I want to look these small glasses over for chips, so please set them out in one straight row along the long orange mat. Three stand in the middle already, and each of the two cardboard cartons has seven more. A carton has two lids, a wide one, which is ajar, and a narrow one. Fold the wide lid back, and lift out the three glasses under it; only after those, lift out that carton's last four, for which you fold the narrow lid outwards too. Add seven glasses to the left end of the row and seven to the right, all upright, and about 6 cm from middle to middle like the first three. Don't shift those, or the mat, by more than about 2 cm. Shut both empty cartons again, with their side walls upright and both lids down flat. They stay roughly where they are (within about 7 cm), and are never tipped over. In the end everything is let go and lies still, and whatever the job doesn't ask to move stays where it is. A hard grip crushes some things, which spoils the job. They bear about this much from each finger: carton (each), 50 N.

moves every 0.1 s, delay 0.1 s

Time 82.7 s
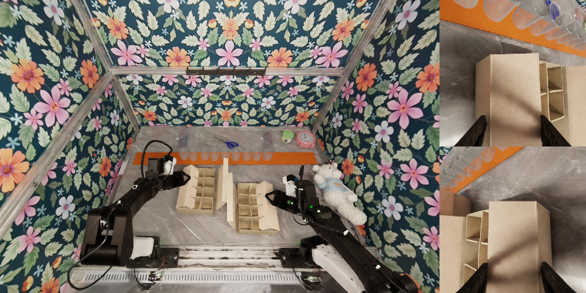C551 R558699336449567554579562497058 L460699360554569548581441495058

R499501497501498512500 L502501498498500485500
R497502497500498507500 L503502498499500490500
R497502497500498503500 L504503498499500494500
R498503497 L504503498499500496500
R498503497 L504503498498501496500
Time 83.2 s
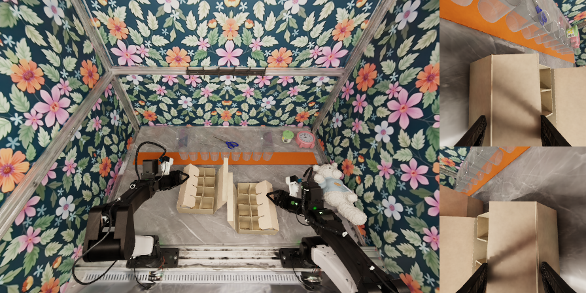C551 R558698336442560555571571498058 L460698360562562549572431495058

R498503497 L503504497498501497500
R498503497 L503504497498501497500
R499503497 L503504498498500497500
R499503497 L503504498498500497500
R501503491498496500518 L501502494496502497519
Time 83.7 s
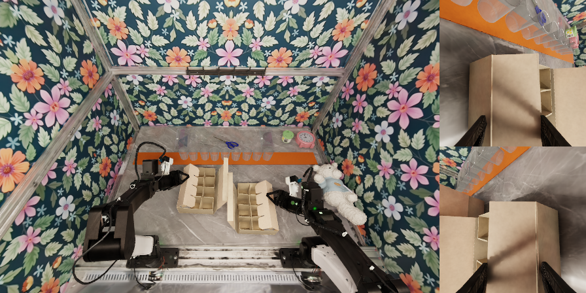C551 R558698336441559555570571498058 L460698360562562548572431495058

R503502486495494500518 L498500490495503497519
R511500480493497498511 L491498482492502499511
R517494477493499496500 L484495477491500501500
R525479480494503483500 L477484475492498515500
R529466484494505471500 L473473475492498528500
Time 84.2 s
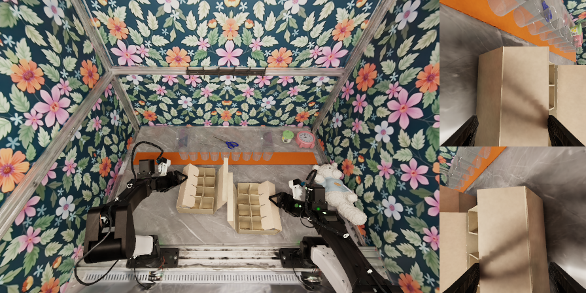C551 R563700331444565551572569491075 L456698357561565545573432500076

R516460496497504463500 L483468486495498538500
R506464505499505459500 L494472495496497542500
R500477507497505457500 L504487495493497544500
R503483510498509454500 L502494495492494545500
R500487509496508456460 L500500495490492545460
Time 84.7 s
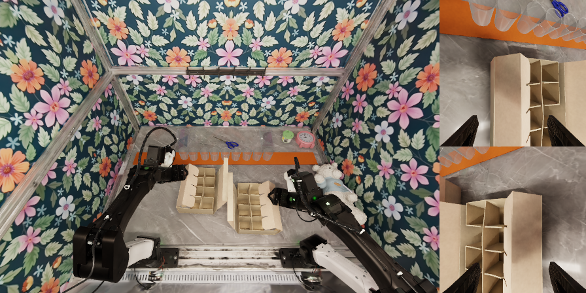C551 R560686330472584546595532497075 L458683357530584546595469494076

R495490506495506458460 L500504494488492545460
R492498503491506462460 L501512492485492543460
R490506500488506464463 L503518490483492542464
R487509501489504470473 L508522492485494534473
R484511503490502476495 L512522496487497527495
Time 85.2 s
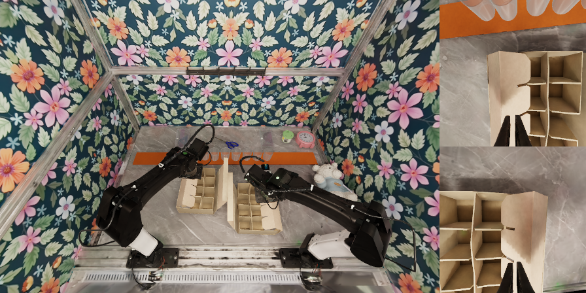C551 R549690333517594530599483499003 L470687359487593533598516492003

R493503501495502485500 L502512496492497517500
R501494500499502491500 L493503494496496511500
R508489498501502495500 L486497492498496508500
R507487500502501496500 L486496493499497507500
R505488500502501497500 L488496494499497506500
